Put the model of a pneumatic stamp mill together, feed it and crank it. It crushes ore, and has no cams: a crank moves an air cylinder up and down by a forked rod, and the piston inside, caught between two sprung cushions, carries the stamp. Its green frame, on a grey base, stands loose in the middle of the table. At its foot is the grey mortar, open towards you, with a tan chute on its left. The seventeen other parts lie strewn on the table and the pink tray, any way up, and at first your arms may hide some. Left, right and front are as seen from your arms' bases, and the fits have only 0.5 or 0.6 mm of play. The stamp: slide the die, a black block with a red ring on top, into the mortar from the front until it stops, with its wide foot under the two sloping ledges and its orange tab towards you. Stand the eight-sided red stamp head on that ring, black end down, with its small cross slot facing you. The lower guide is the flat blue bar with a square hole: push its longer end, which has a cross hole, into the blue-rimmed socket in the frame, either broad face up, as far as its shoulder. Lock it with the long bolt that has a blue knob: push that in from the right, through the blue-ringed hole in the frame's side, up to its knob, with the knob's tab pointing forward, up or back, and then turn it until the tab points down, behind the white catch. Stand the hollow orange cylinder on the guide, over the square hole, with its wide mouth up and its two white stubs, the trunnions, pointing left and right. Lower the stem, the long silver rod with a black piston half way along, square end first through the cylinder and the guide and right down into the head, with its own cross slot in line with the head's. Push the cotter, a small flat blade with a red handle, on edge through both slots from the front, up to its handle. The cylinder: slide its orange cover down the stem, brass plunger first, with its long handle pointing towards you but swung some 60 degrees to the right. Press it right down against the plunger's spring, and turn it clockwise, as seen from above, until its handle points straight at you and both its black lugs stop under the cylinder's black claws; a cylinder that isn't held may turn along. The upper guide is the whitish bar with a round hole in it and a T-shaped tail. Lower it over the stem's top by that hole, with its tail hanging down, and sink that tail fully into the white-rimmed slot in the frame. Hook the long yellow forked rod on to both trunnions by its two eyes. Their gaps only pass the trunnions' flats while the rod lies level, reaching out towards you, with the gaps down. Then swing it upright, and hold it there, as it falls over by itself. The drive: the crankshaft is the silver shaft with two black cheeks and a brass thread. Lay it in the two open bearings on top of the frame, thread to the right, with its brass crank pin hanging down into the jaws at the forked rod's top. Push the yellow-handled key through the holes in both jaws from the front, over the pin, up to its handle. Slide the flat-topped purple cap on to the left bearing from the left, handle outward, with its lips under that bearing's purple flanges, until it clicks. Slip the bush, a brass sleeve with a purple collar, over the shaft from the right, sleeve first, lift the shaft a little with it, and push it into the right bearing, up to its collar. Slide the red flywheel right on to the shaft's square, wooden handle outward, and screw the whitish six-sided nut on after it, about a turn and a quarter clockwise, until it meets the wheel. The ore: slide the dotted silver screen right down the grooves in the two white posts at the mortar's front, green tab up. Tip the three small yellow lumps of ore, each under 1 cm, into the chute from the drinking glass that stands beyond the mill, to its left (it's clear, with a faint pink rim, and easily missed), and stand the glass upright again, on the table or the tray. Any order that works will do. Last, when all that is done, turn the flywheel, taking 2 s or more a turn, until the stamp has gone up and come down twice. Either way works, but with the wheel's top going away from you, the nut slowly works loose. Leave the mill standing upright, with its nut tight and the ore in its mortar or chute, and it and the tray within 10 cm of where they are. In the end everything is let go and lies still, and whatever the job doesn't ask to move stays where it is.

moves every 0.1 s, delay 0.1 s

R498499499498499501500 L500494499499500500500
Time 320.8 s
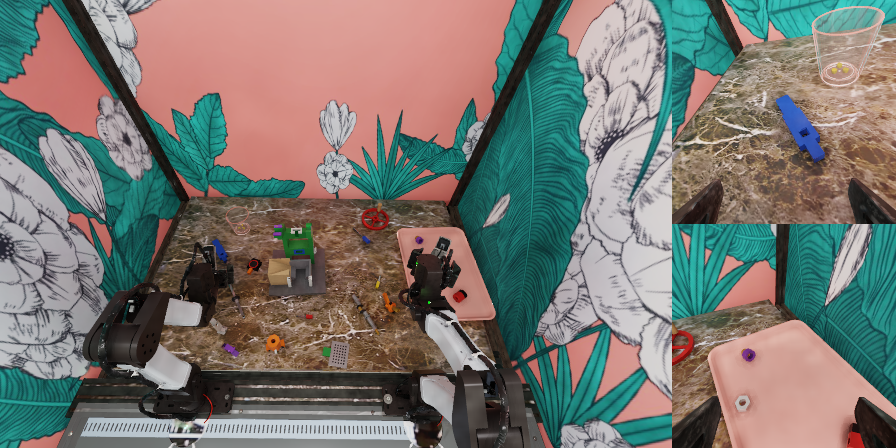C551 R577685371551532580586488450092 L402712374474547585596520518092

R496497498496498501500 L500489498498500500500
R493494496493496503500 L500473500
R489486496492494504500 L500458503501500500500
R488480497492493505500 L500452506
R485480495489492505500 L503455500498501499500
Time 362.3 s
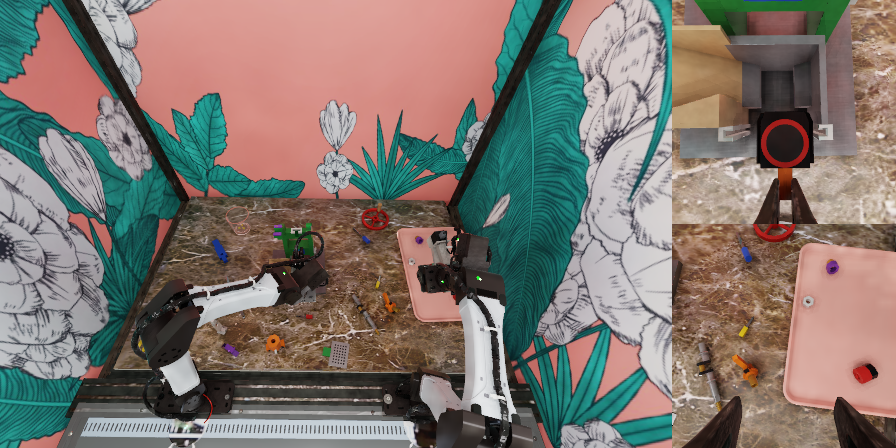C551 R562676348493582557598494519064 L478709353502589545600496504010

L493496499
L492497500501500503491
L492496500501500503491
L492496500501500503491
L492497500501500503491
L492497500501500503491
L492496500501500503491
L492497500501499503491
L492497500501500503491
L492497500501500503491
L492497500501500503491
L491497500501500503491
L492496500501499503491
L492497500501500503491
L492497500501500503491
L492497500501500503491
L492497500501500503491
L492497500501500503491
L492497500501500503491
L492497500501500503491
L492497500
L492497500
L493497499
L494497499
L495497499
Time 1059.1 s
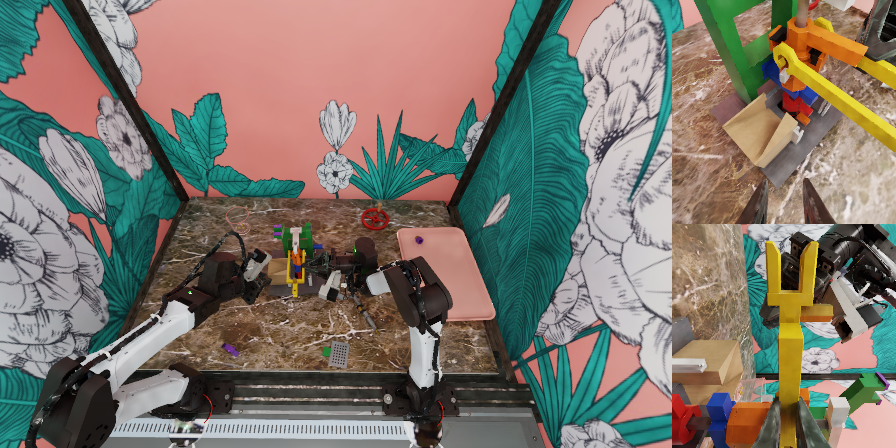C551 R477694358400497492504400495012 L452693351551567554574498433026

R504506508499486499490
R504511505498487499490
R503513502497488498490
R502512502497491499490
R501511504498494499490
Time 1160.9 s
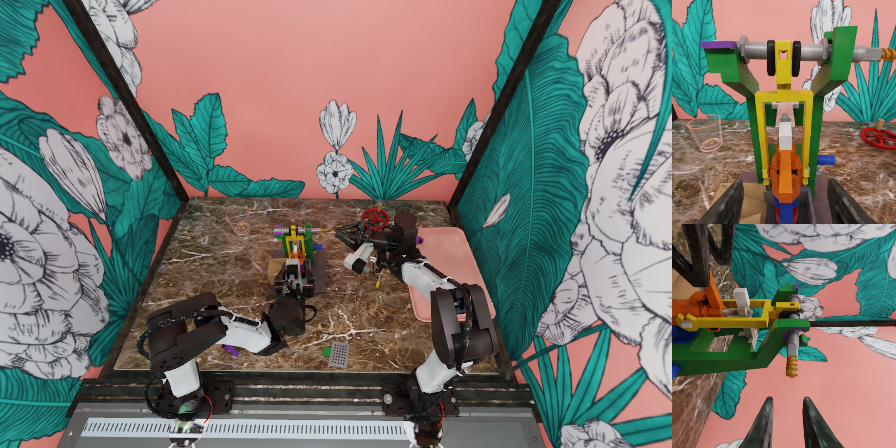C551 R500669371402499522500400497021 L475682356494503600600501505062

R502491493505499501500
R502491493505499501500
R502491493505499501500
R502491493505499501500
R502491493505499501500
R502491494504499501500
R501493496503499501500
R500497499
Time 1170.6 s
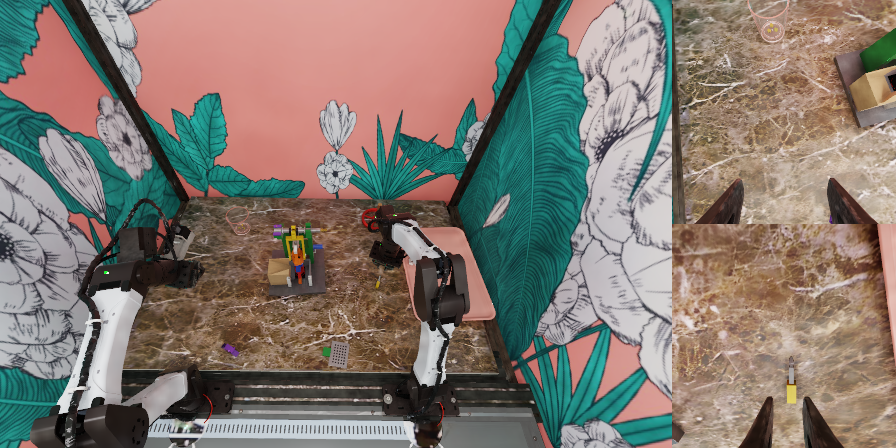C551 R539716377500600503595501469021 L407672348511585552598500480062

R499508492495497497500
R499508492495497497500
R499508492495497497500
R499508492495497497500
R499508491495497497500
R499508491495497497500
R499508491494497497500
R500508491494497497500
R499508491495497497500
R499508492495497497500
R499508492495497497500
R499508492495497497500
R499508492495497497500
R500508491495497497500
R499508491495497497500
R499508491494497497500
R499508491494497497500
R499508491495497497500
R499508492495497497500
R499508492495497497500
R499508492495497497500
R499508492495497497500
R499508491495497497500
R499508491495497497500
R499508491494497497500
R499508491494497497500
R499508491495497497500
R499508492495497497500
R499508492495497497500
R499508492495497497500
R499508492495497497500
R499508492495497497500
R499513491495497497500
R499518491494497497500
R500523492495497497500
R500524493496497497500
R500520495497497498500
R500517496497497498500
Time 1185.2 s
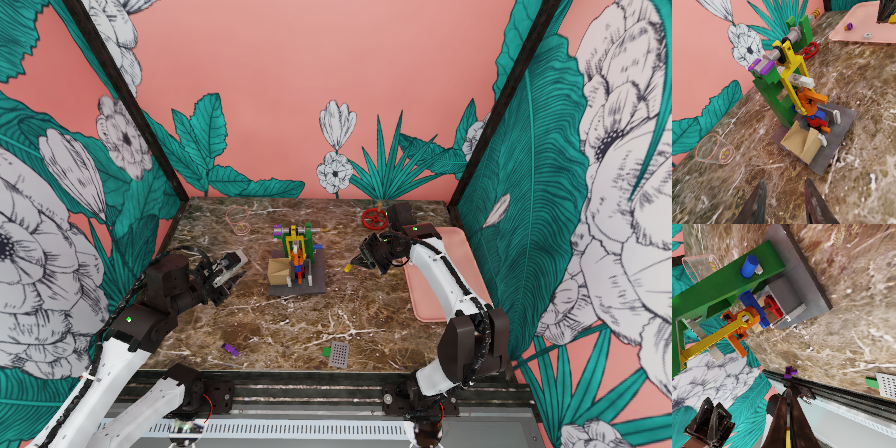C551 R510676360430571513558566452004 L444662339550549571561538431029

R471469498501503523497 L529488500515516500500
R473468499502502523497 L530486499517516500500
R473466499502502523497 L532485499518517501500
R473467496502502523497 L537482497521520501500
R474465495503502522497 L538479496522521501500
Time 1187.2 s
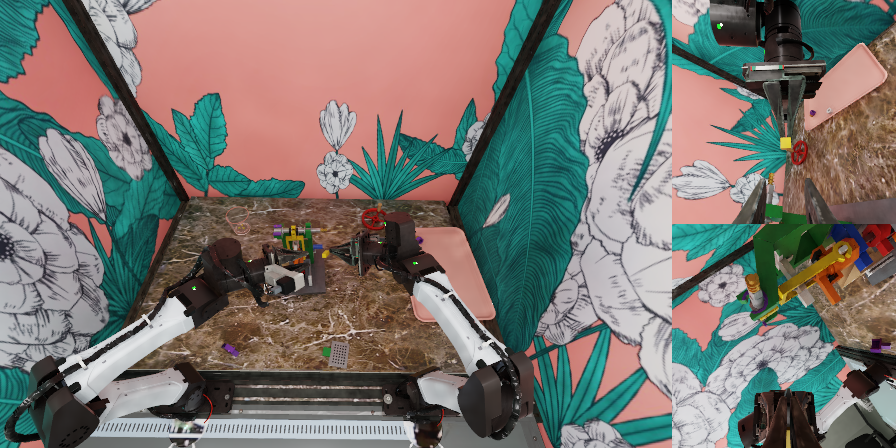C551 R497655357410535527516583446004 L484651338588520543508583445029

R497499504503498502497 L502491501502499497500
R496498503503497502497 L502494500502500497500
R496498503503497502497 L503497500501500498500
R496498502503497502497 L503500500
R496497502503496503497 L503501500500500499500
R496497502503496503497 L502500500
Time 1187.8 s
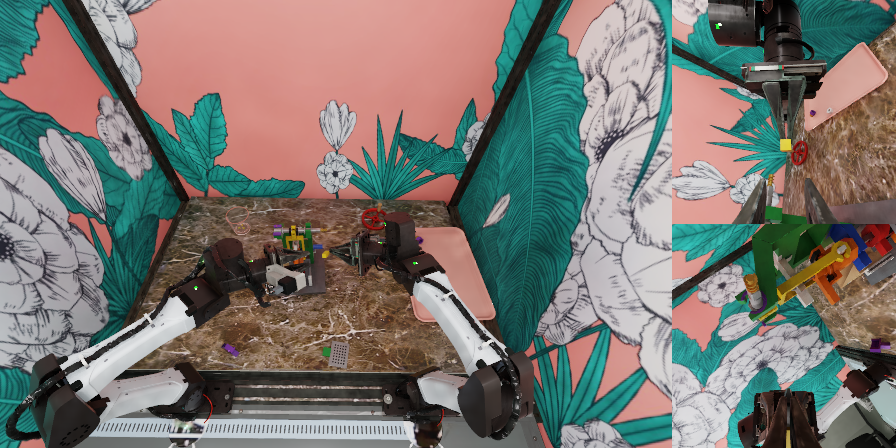C551 R497655356410535527517582446004 L484651338588520543508583444029

R496497502503496502497
R496498503503497502497 L501498500
R496498503503497502497 L501498500
R496497504504497502497 L501498500
R496497504504497502497
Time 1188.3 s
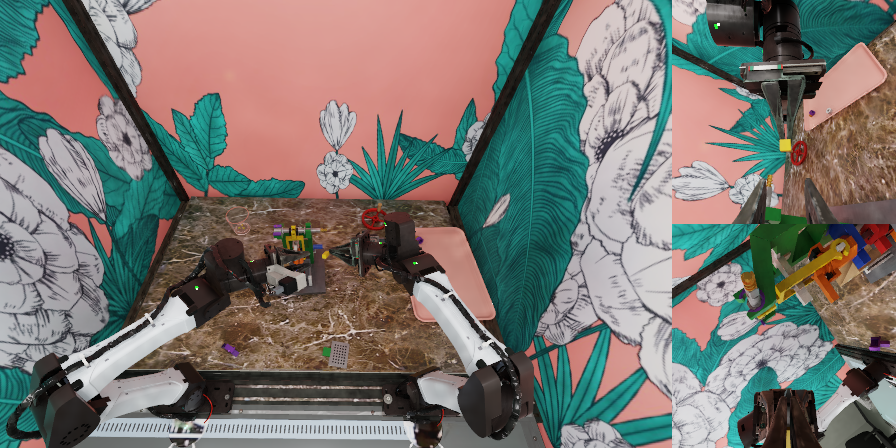C551 R497655356410535526517582445004 L485651338588520543508583444029

R496497504504497502497
R496497504504497502497
R496497504504497502497
R496497504504498502497
R497497504503498502497
R498496502503499502497
R499497501
R499498502 L500502500
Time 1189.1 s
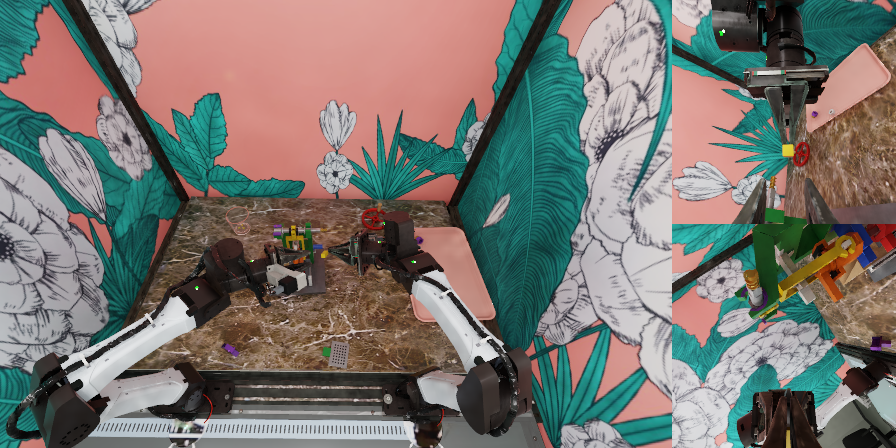C551 R496655357409534525517583447004 L485650338588519543509583445029

L500503500
L500502499
hold
hold
hold
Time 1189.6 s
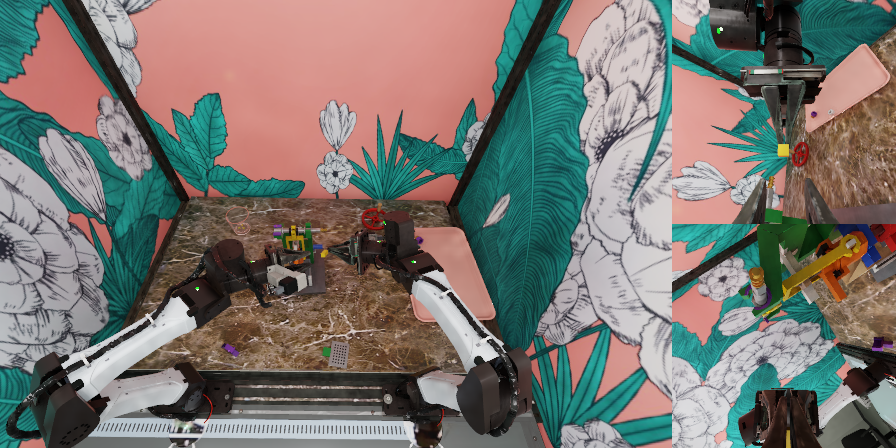C551 R496654357409533525516584448004 L485651338588519543509583445029

hold
R500502500
R501503500
R501503500
R501503499 L499502499499499502500
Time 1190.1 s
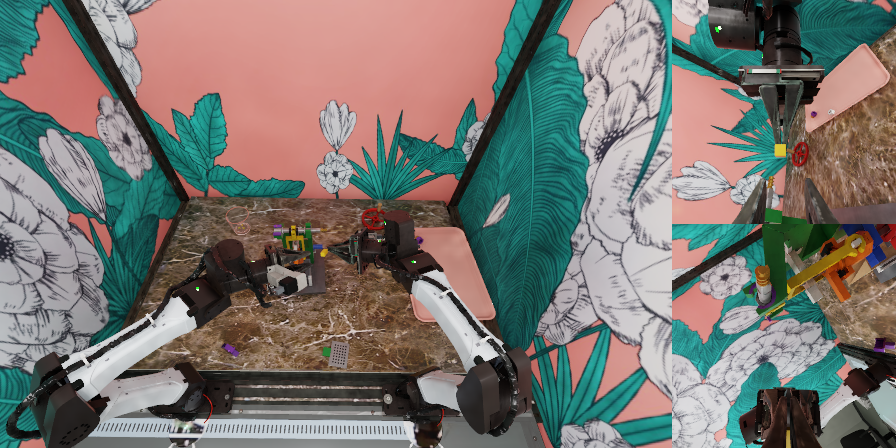C551 R496654357409532525516585449004 L485651338588519543509583445029

R500503499 L498505497498497504500
R500503499 L500504497497492508500
R500503499 L500502497496487510500
R501503499 L501499500496482513500
R501503500 L500496504496478515500
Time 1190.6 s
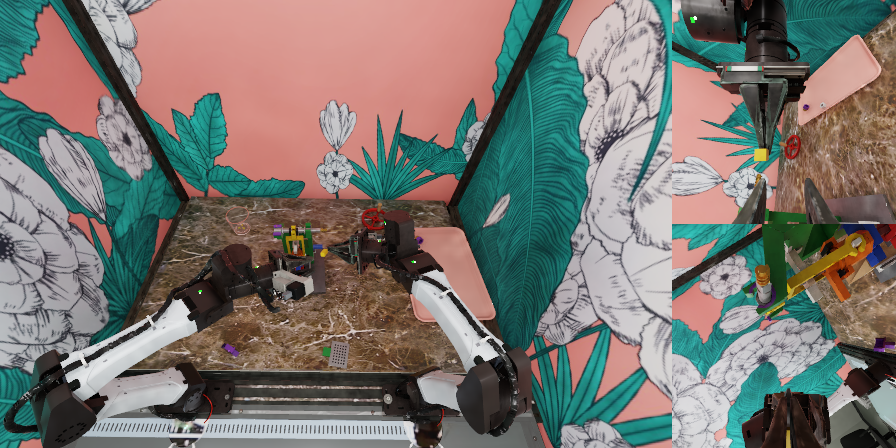C551 R496654357409532525516585449004 L487654335584527547506582442029

R501503500 L497494507497475516500
R500503499 L495497509497474517500
R500503499 L492498509497473517500
R500503499 L491495509498472516500
R501503500 L490493508499473515500
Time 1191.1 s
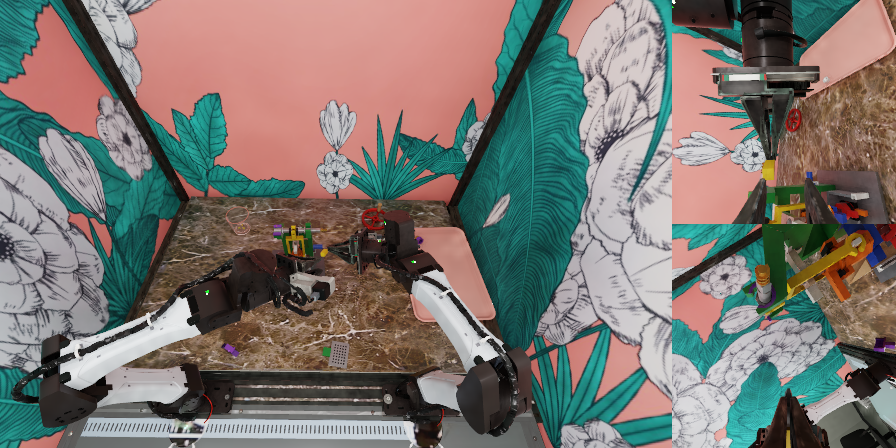C551 R496654357409532525516585449004 L493650333566540564506581442029

R501503500 L489493508499474514500
R501503500 L487496507499477513500
R500503499 L486498506498479512500
R500503499 L486499505498482511500
R500503499 L487499504498485510500
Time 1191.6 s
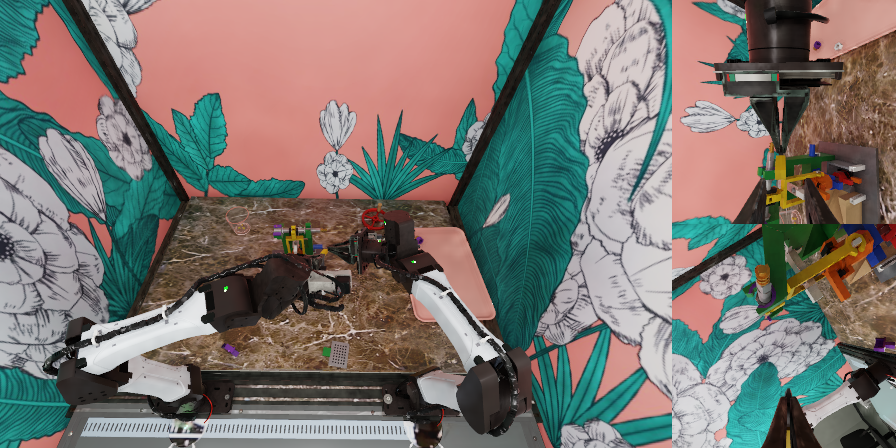C551 R496654357409532525516585449004 L495647334543548576509582443029

R501503500 L488500503499488508500
R501503500 L488500502500491507500
R501503500 L490500502500493506500
R500503499 L491498502500495504500
R500503499 L493497502500496503500
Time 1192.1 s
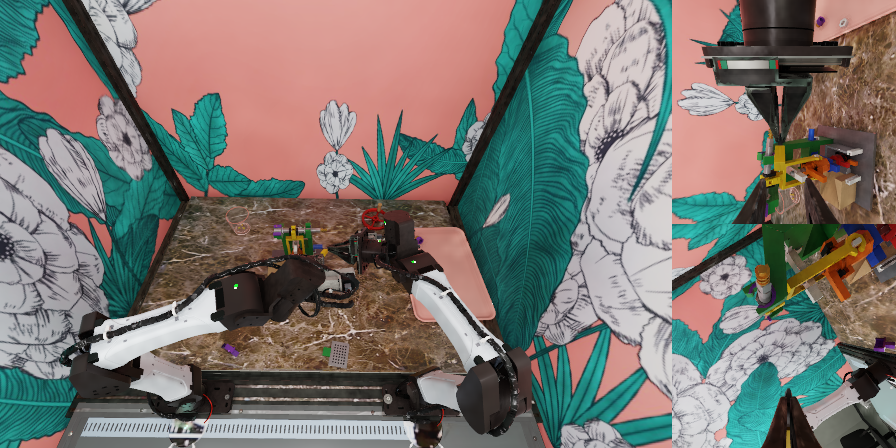C551 R496654357409532525516585449004 L495648334532552579510581443029

R500503499 L493497502501497503500
R501503500 L494496502501498502500
R501503500 L495496502
R501503500 L495496502
R501503500 L495496501
R501503500 L495496501
R500503499 L495496502
R500503499 L495496502
R500503499 L495496502
R500503500 L495496501
R500503499 L495496502
R501503500 L495496502
R501503500 L495496502
R501503500 L495496501
R500503499 L495496502
R500503499 L495496502
R500503499 L496496501
R500502500 L496496501
L496496501
L496496501
L496496501
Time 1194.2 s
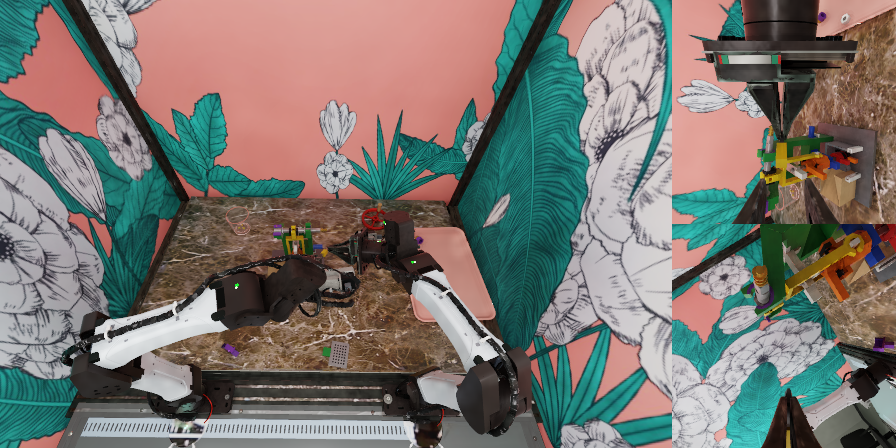C551 R496654357409532525516584449004 L494648335531552580510581443029

L496497501
L498499501
hold
hold
hold
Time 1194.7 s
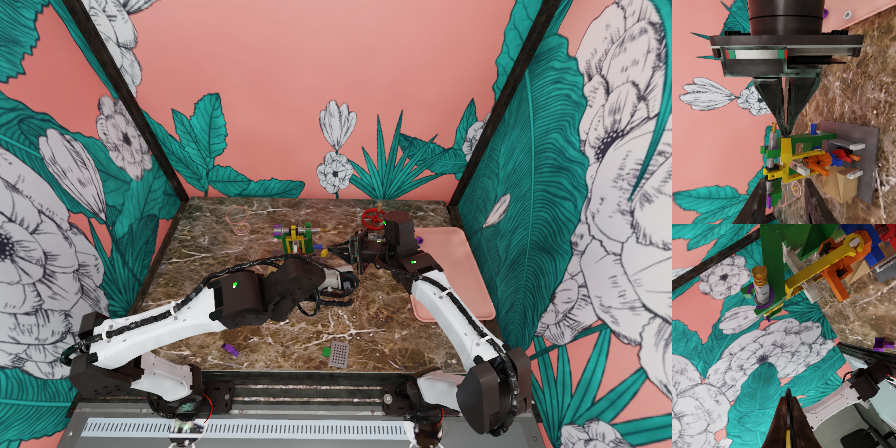C551 R496654357409532525516584449004 L493647335530552580510582443029

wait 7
L501502503
L501504506
L502504506
L503505506
L505506507500500500500
L506507508
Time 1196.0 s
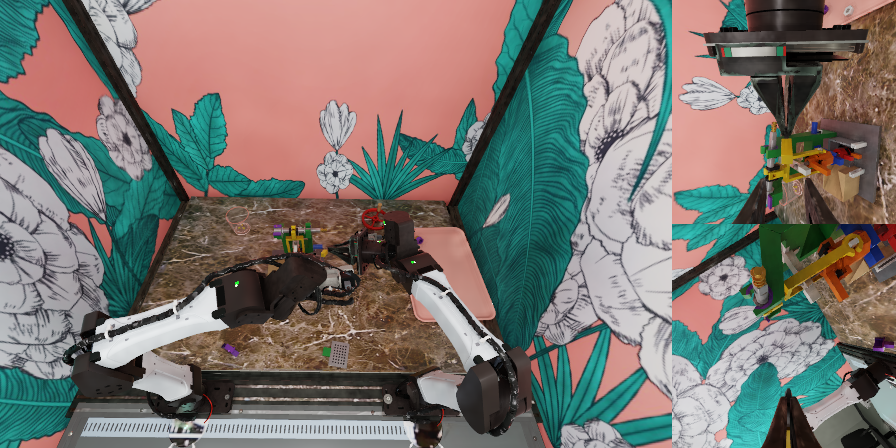C551 R496654357409532525516584449004 L493647336528552580509582444029

L506507507
L506506507
L506506506
L506506505
L505507503
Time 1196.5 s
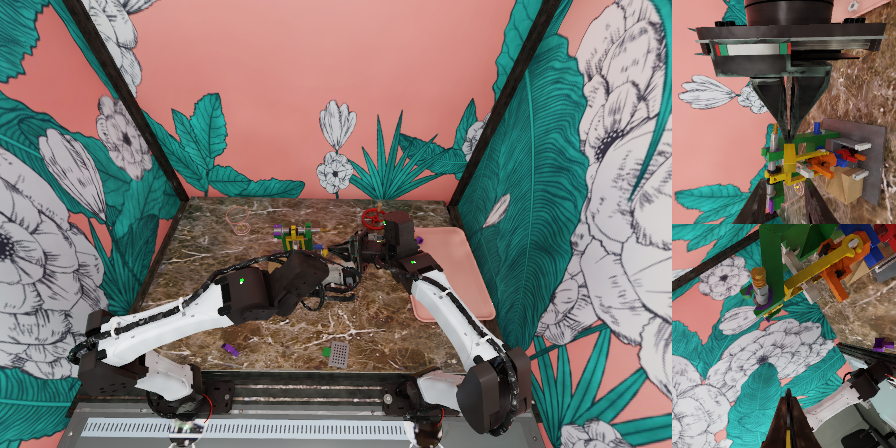C551 R496654357409532525516584449004 L494648338527552581509583444029

L505507501
L505508500
L505508500
L505508500
L505508500
L505508500
L505508500
L505508500
L504508500
L504508500
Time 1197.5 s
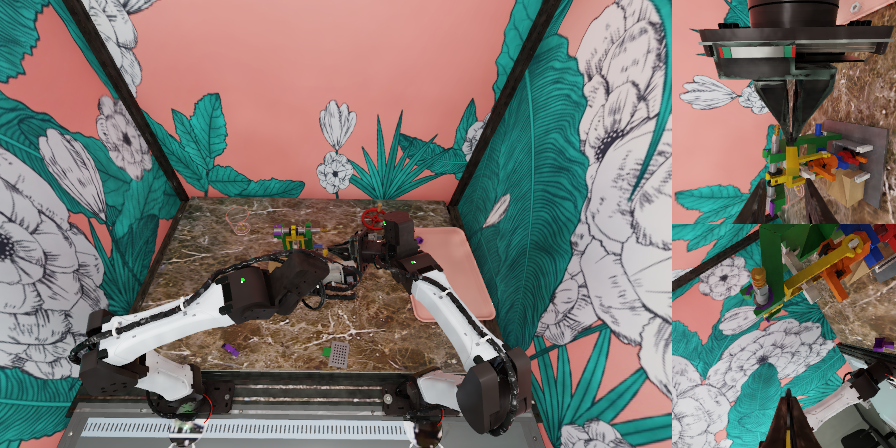C551 R496654357409532525516584449004 L494648339527551581509583445029

L503505500
L502502500
L502502500
L502502500
L501502500
L501502500
L501502500
L501503500
L501503500
L501502500
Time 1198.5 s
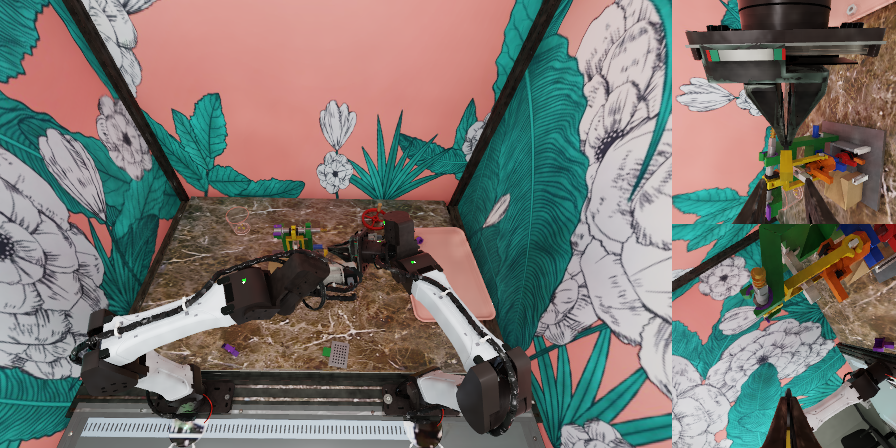C551 R496654357409532525516584449004 L495650339528552581509582444029

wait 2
L502503502
L503504505
L503506507
L504507507
L504506506
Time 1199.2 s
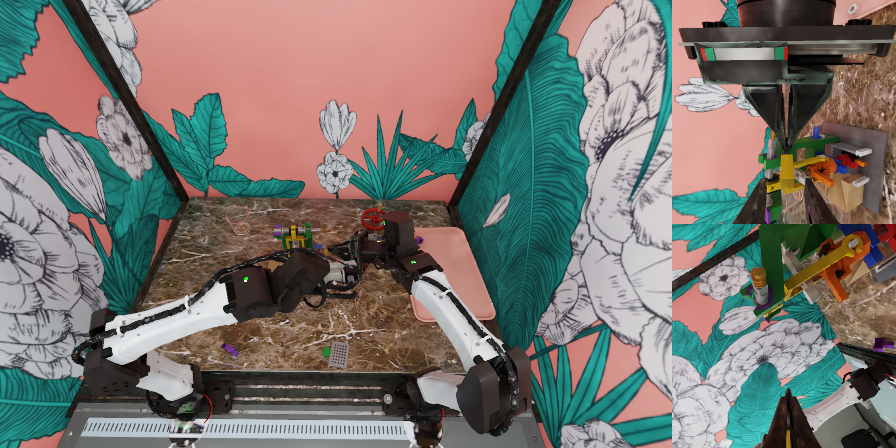C551 R496654357409532525516584449004 L495650340528552581509582444029

L505505505
L504505506
L503504504
L502503502
L502502500
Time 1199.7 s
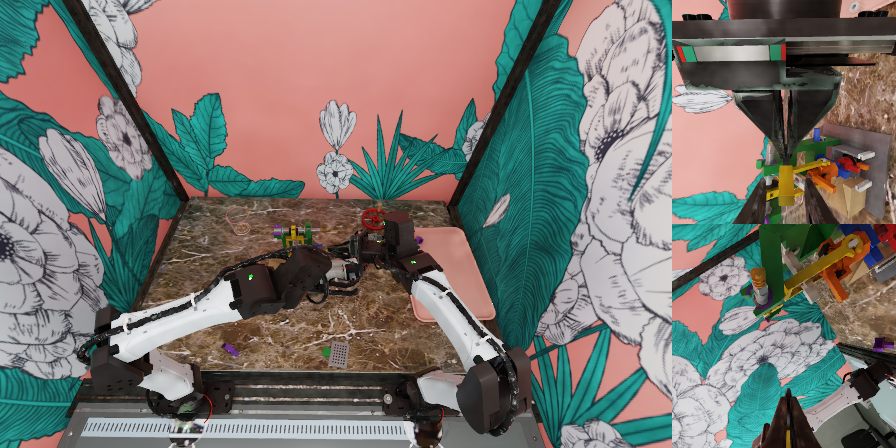C551 R496654357409532525516584449004 L496652343528552581509582444029

L502502500
L502502500
L501502500
hold
hold
L500501500500501500471
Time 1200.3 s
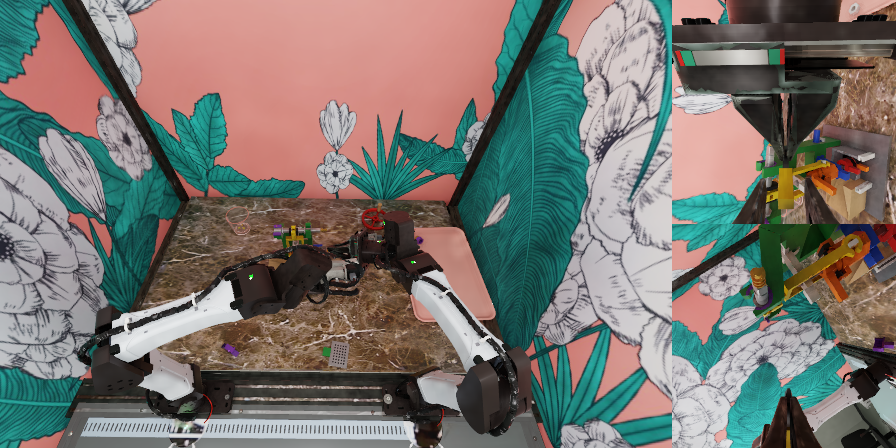C551 R496654357409532525516584449004 L496652343529552580509582444029

L501501500500501500471
L500501500500501500489
L500500499500500500492
L500500499500500500492
L500500499500500500492
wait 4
R500499500500500500515
R500499500500500500515
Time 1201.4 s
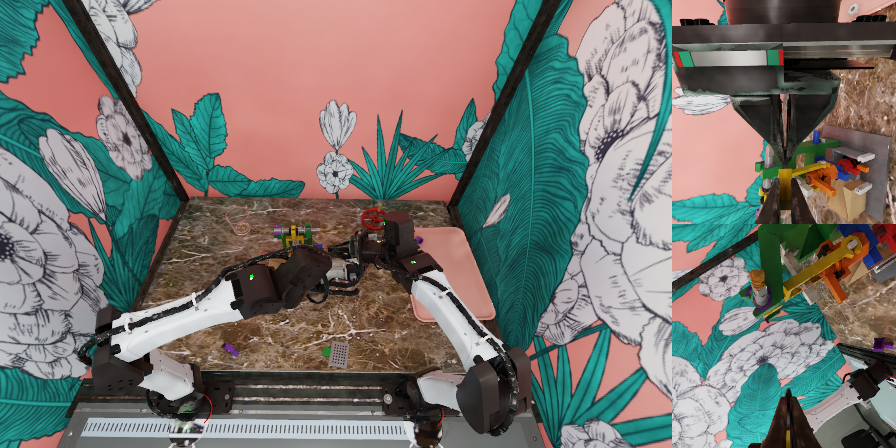C551 R496654357409533525516584448005 L496652343529552580509582444009

R500499499500500500512
hold
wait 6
R507498496499499500500 L497497499500499497492
R514498492497498499500 L495494498500498493492
R522488488500497500500 L494494498500496486492
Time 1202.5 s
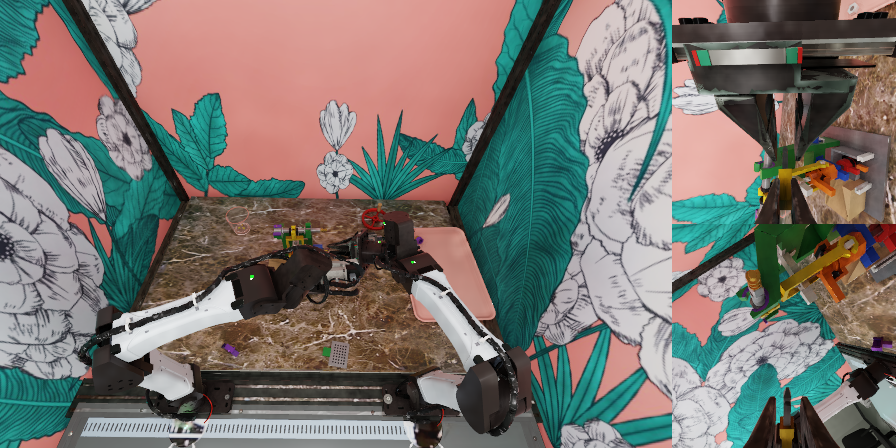C551 R497655357409534524517583447018 L496653343529553580509582443009

R528475487504498502500 L493490498500495479492
R521484497511496504500 L494486499500494474492
R512499507516493505500 L496483499500493470492
R504509510514493504500 L499483501500495474492
R501515516517492505500 L499485501499495473492
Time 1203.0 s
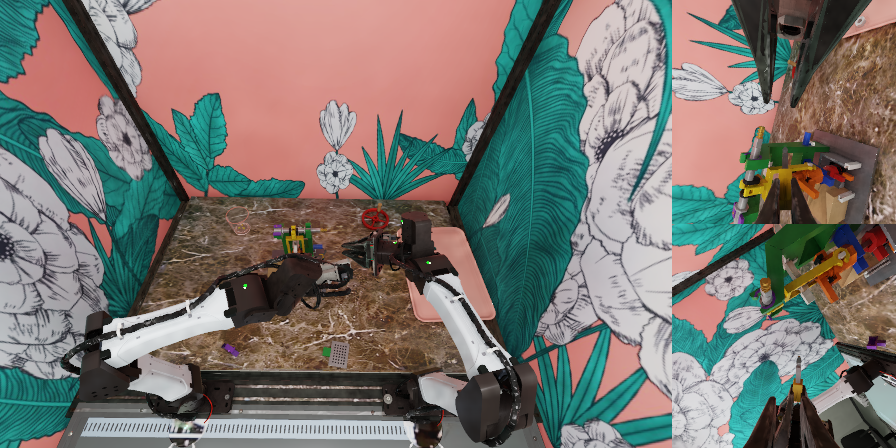C551 R505654356408531525515585450018 L494656342532549581527578443009

R500510520522492507500 L499485501499494471492
R500507524526492509500 L496486500499493469492
R500505525527492510500 L494485500500491467492
R500502525529491510500 L495483500500491466492
R500499524530491510500 L496482500500491465492
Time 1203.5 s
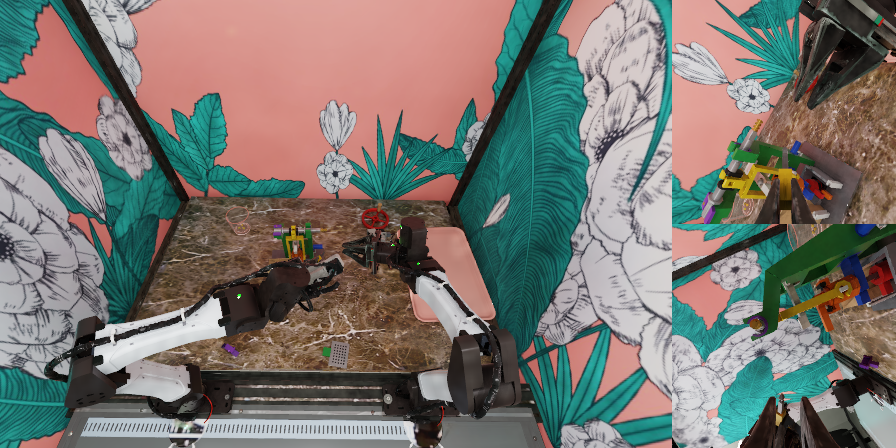C551 R506663364405520524511593466018 L492657342538542583551565444009

R500498521529492509500 L496482500500491465492
R500497517528493508500 L495483500500491465492
R492483517528495507500 L494483501500491465492
R486470520528497507500 L494482501500491465492
R480475517520499504500 L494482500500491465492
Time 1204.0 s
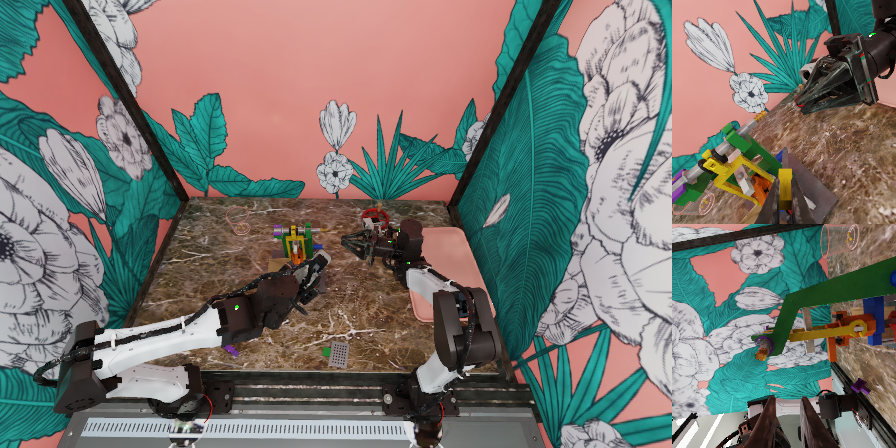C551 R505666372402506520504600491018 L490658342541532586575541449009

R476482514512500502500 L493482499501491465492
R479490507505501500500 L494484499500491466492
R485495507502502500500 L494486500500491467492
R493496508502503500500 L494487500500491467492
R496496508503503500500 L495490500499491468492
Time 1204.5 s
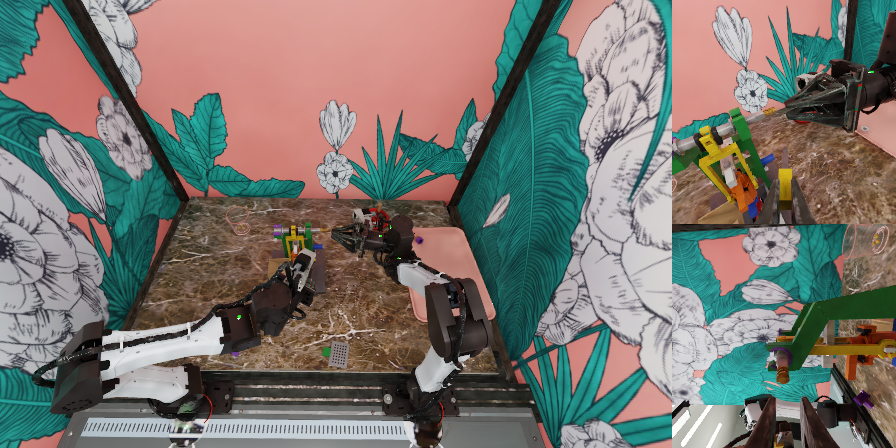C551 R498661374402502518502600501018 L488658342540520589590512457009

R497495507503502500500 L495492500499491468492
R497493506504501500500 L495493500499491468492
R497493505504501500500 L494495500499491469492
R497492504504501500500 L493495499499491469492
R498493503504501500500 L493494499499491469492
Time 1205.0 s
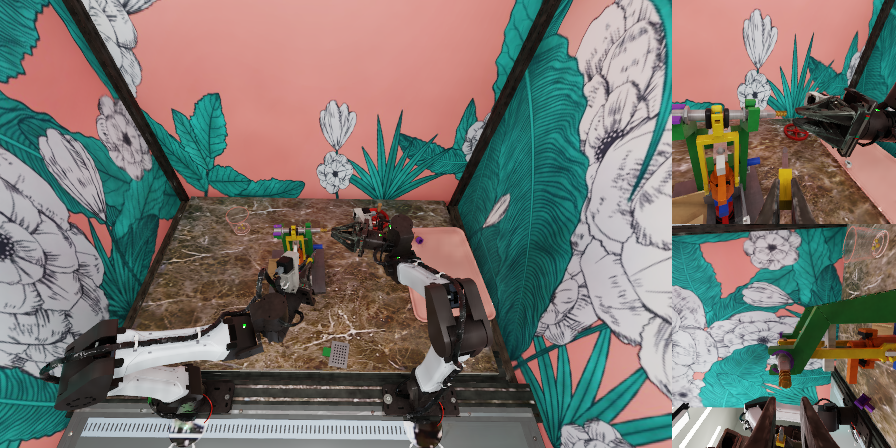C551 R498661375402501519502600501018 L485659342535509593592479467009

R499493502504501500500 L492494499498491469492
R499493502504501500500 L492496500498491469492
R499494501504500500500 L492497500498492470492
R499494501503500500500 L492499499498492470492
R500495500503500500500 L492499498498492471492
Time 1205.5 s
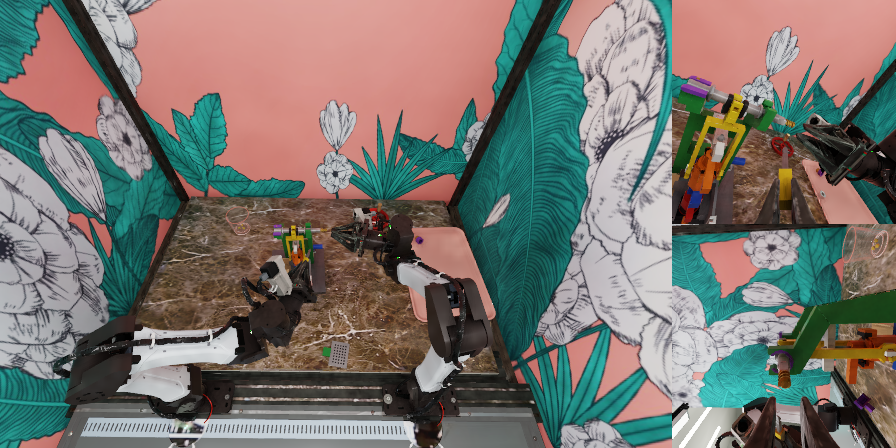C551 R498661375402502519502600501018 L482658343527500596581446478009

R500495500503500500500 L492499498498492471492
R500496500503500500500 L492500498498492471492
R501496499503500500500 L492499499498492471492
R501497499503500500500 L493498499498492471492
R501497498503500500500 L494497498498492471492
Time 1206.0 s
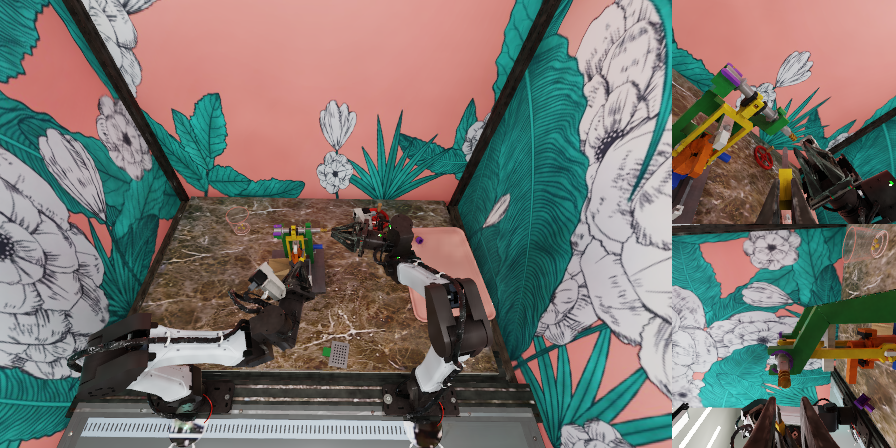C551 R498661375402502519502600501018 L478658342515495599559420487009

R502497498503500500500 L495496498498493471492
R502497498504500501500 L495498498498493472492
R502496498504500501500 L495500499497492472492
R501496498504500501500 L496501499497492473492
R501496499503500500500 L496501499497493475492
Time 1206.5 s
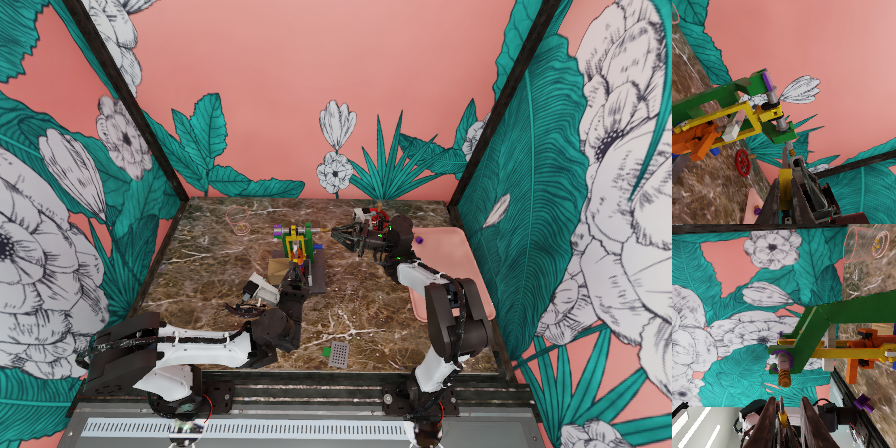C551 R498661374402501519502600502018 L473660342503495600529404494009

R501497499 L497503499498494479492
R501497499 L498504499498495483492
R501497499 L500503504498496488492
R501497499 L502501508498498492492
R501497499 L503500512499499497492
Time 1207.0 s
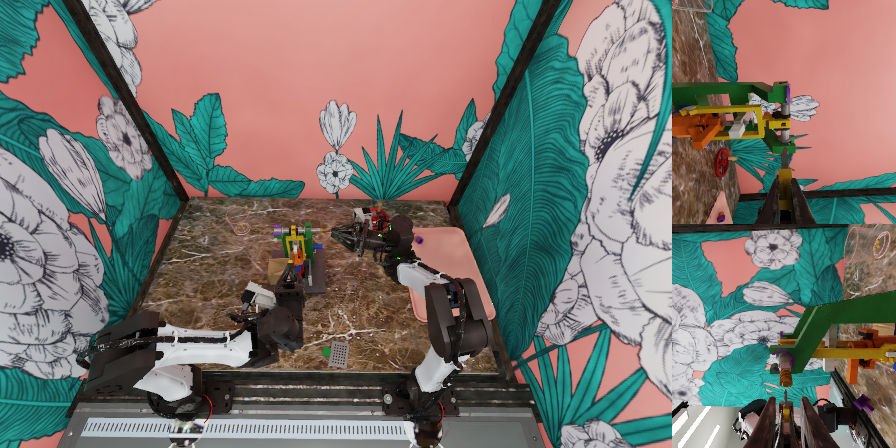C551 R498661374402501519501600502018 L471661341494497600502400497009

R501497499 L503500513
R501498499 L504500513
R501498499 L508499512499503503492
R500498499 L509499509499503503492
R500498499 L509499510499503504492
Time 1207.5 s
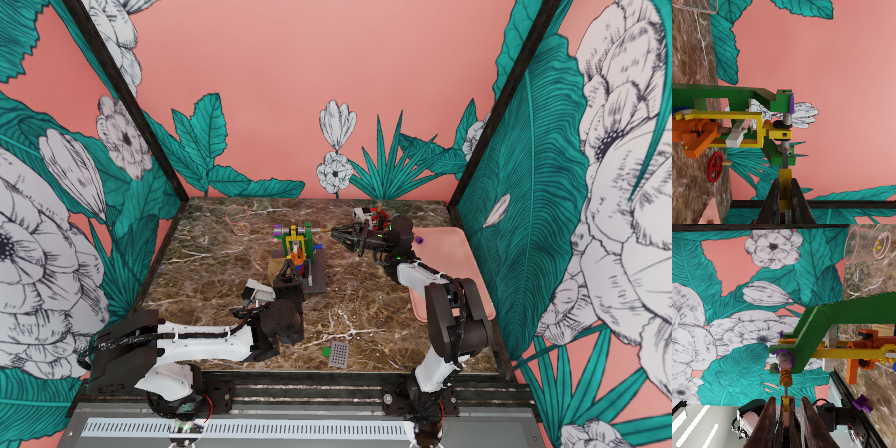C551 R498661374402501519502600503018 L469662345491497600497400497009

R500498499 L509499510499503504492
R501498499 L509499509499503504492
R501498499 L509499506499503504492
R501498499 L509499504499503504492
R500498499 L509499504499503504492
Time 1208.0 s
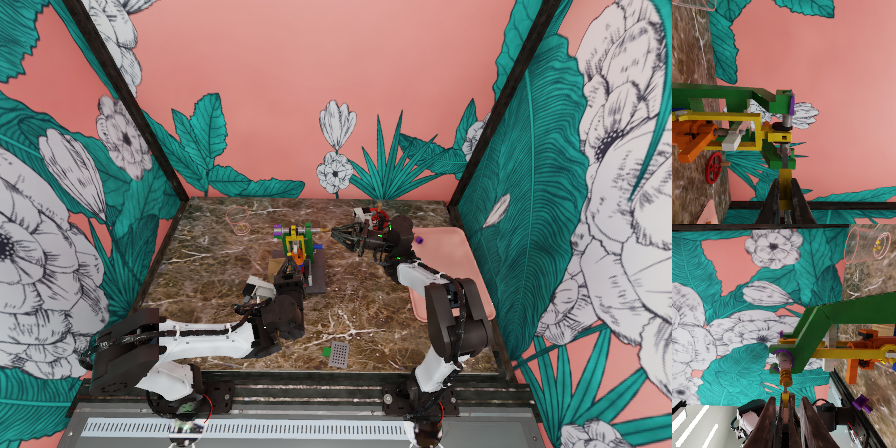C551 R498661374402501519502600503018 L469662347491497600497400497009

R500498499 L508499504499503504492
R500498499 L508499503499503504492
R500498499 L508499503499503504492
R500498499 L508499503499503504492
L508499503499503504492
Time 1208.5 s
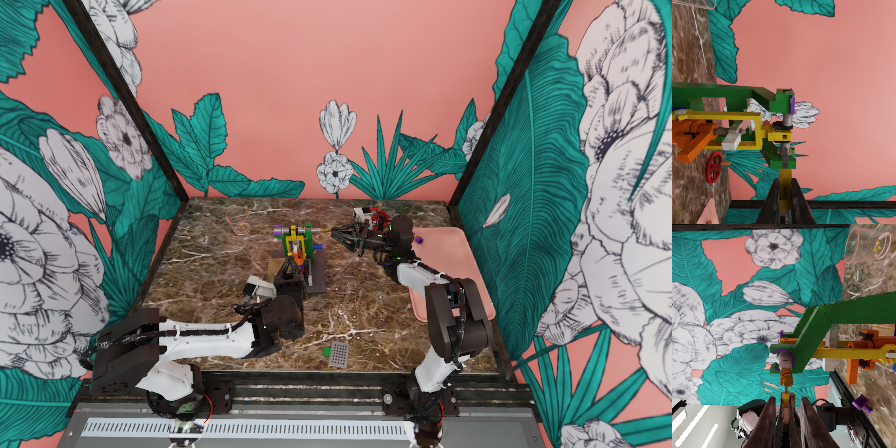C551 R498661374402501519502600504018 L470662347492497600497400497009

L507499503499502504492
L507499503499502504492
L507499503499502504492
L507499503499502504492
L507499503499502504492
L506499503499502504492
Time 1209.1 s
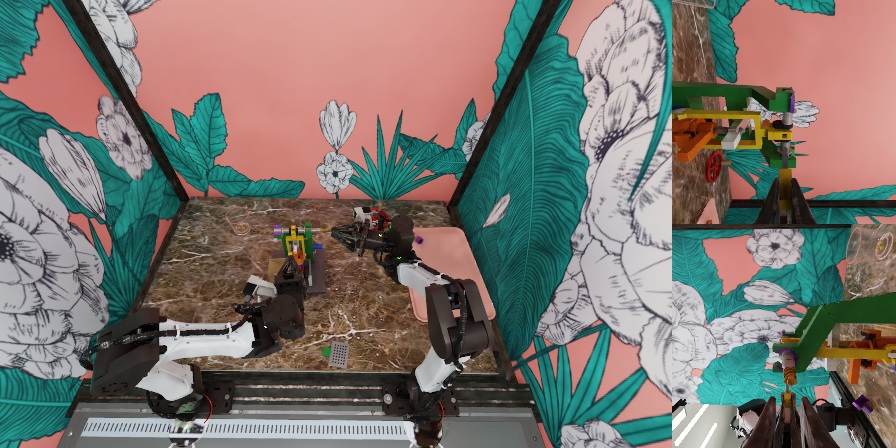C551 R498660374402501519502600504018 L470661347492498600497400497009

L504500502499502503492
L502501501
hold
hold
hold
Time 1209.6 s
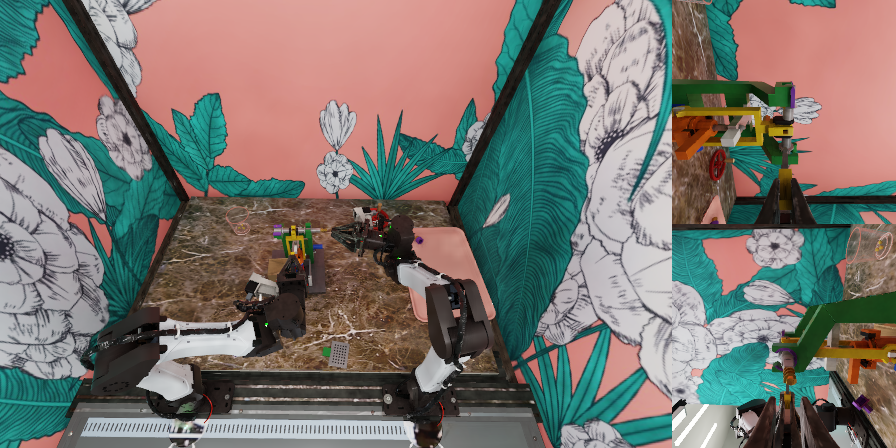C551 R498660374402501519502600504018 L471662348494498600500400498009

hold
R496501501500500501500
R491501501499500502500
R487501502
R482502502498500502500
R484504504497501502500
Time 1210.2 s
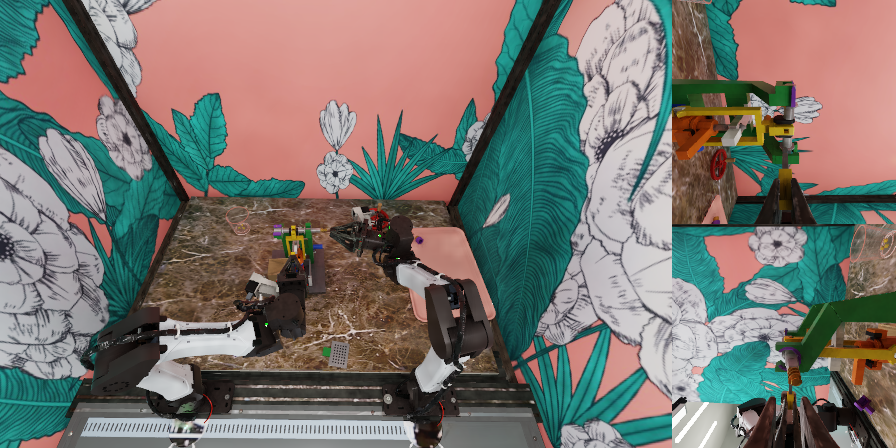C551 R496659373402500518501600505018 L471662348494498600501400499009

R487505507497501501500
R489504509497502501500
R488503510
R487501510
R487500510
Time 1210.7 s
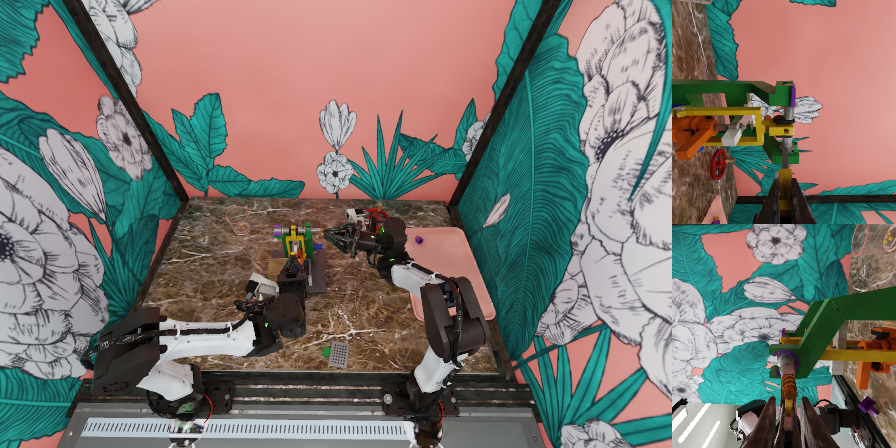C551 R492660373402500518500600503018 L471662348494498600501400499009

R488498511
R491497510
R493498509
R495499509
R495499508
